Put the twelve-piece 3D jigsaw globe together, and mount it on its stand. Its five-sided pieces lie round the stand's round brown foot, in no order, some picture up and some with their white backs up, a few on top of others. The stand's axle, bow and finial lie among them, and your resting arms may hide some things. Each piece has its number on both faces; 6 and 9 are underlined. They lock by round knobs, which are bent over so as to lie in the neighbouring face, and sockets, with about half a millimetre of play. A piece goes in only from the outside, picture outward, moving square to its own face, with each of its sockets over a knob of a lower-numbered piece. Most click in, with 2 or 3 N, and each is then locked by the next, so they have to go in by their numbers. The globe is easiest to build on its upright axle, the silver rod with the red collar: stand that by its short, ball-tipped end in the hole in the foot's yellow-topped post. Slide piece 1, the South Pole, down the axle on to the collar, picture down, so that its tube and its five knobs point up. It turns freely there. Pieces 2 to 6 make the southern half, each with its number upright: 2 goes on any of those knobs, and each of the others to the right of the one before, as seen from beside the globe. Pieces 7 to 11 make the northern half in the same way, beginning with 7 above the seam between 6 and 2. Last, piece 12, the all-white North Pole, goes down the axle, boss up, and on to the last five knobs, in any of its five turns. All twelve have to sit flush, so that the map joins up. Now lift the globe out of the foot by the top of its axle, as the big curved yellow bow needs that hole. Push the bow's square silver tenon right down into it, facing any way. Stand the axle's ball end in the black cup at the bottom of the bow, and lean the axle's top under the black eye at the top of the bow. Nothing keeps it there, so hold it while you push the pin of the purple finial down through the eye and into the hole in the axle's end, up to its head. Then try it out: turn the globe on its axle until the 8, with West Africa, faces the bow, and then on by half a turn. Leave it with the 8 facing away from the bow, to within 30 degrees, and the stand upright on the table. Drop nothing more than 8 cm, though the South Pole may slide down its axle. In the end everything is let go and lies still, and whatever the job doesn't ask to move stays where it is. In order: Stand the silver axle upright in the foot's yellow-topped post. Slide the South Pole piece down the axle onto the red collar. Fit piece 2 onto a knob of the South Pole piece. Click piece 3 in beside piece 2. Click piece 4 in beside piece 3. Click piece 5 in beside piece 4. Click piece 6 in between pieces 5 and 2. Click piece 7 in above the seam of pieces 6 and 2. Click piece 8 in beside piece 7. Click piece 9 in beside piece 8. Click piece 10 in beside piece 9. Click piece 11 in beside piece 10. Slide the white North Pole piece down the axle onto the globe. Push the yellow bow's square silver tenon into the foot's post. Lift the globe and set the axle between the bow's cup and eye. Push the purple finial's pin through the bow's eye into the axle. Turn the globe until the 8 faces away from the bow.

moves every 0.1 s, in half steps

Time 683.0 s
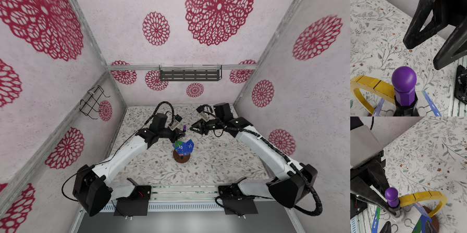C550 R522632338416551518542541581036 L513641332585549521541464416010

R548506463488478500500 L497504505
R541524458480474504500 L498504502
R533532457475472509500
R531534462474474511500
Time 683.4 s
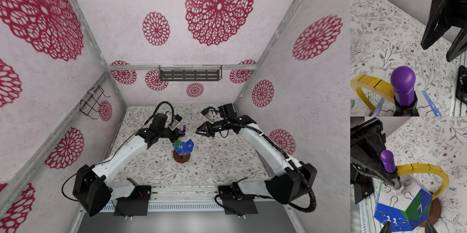C550 R530637334416553506536548580036 L513642333584549522543465417010

R534526465472478515500
R528514462473480521500
R524506463476484523500
R518502466478486522500
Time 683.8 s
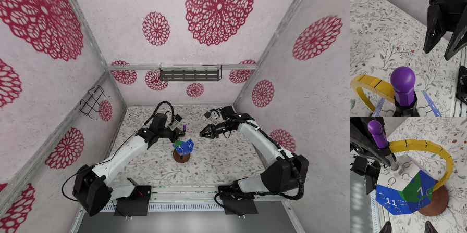C550 R535642332413549495529558576036 L513641333584549522543465417010

R511496471483490519500
R510494476481492520500
R512490479482496522500
R515490483478498524500
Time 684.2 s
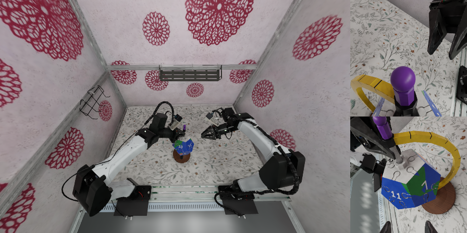C550 R537642331411544491524563574036 L513641333584549522543465417010

R515490483479500526500
R515490483477500527500
R509488484480500522500
R503486485483500517500
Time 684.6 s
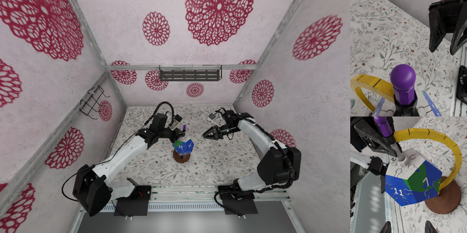C550 R540643330408538489520568570036 L513642333584549522543465417010

R499484486488500514500
R500484488490502514500
R500486490490502512500
R500486492490502512500
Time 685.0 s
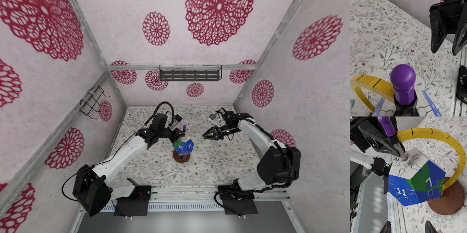C550 R540643329407535488518570569036 L513642333584549522543465417010

R499486494492502510500
R499490496493500507500
R500496498
hold
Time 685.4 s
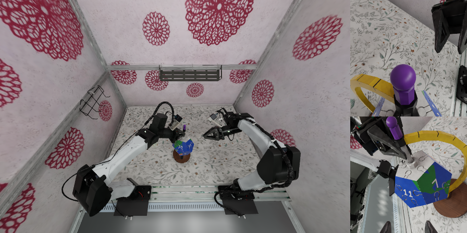C550 R540641328406531487515573567036 L513642333584549522543465417010

hold
hold
hold
hold
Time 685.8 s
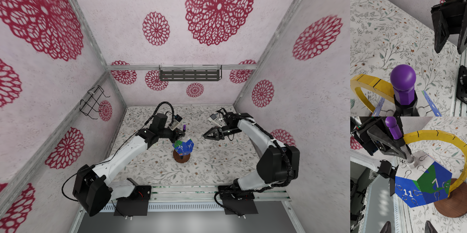C550 R540641328406531487515574566036 L513642333584549522543465417010

L498500500500502500540
L500500500500502502540
L498504498498502502534
L496518499493500507508
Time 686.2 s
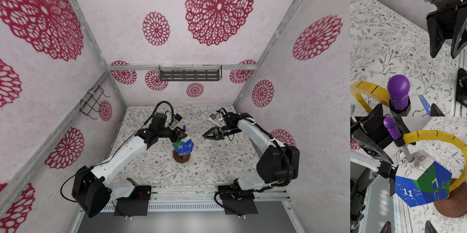C550 R540641328406531487515573566036 L513639333586546523541466415052

L496520499493500507500
L496520499493500507500
L496520499493500507500
L496520501493500505500
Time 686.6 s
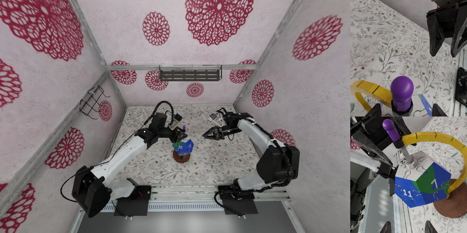C550 R540641329406531487515573567036 L513640333585548522541465416054

L496518503494486511500
L498514502495472517500
L499508504496460523500
L495500507499450525500
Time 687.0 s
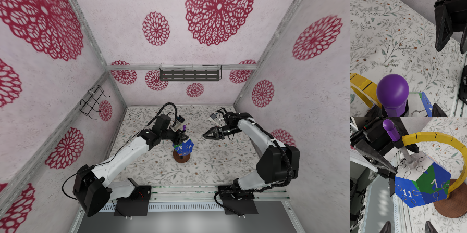C550 R540641329406531487515573567036 L515643331579556527550467420054

L486496515500444524500
L479496518500440524500
L473498521500438524500
L473498521499436525500
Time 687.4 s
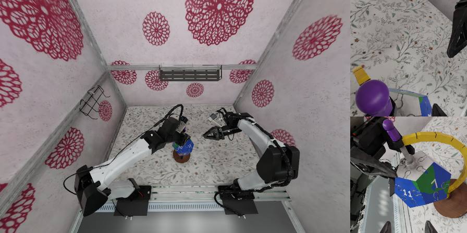C550 R540641329406531487515573567036 L516642331566563540567474431054

L473506521497436525500
L473514521497436527500
L469520520497436527500
L467516518497436527500
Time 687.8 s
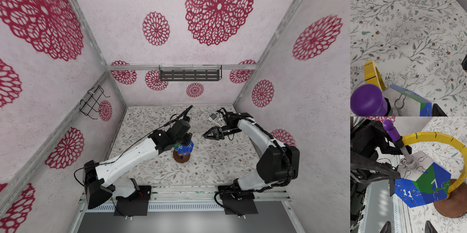C550 R540641329406531487515573567036 L517642332545572553586483451054

L464514517497436527500
L464512515499434527500
L461514511499436529500
L459512508499436529500
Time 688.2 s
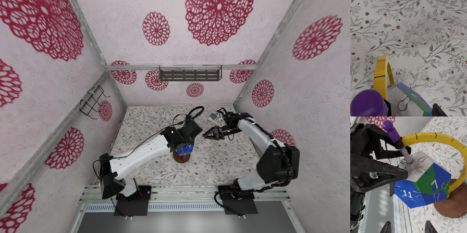C550 R540641329406531487515573567036 L518642333523577560596491474054

L456512506500436531500
L454512505500438531500
L455514500503452526500
L453516497504468522500
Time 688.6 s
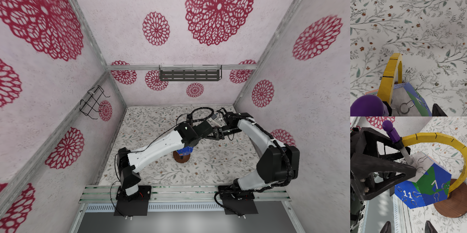C550 R540641329406531487515573567036 L517643334502580560600500497054

L454518492505480517500
L462516495507486513500
L469516496507488513500
L471518495507490513500
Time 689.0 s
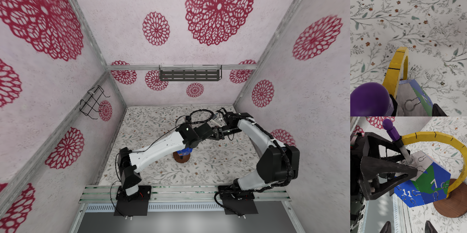C550 R540641329406531487515573567036 L515645333498580560600501501054

L473516495508492511500
L471516497506492511500
L473508499508492511500
L476496502509492506500
